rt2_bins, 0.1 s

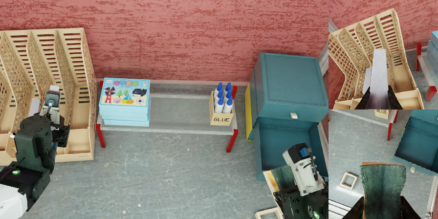R 222 -288 283, 53 18 -83, 32 -95 0, 47. L 436 275 249, 93 18 -31, 7 -94 -33, 23. Camera -22 -14 925, 58 -1 -82, 2 -100 2

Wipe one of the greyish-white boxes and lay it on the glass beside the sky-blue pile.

0 128 128 128 128 128 128 141 110 117 130 140 120 117 255
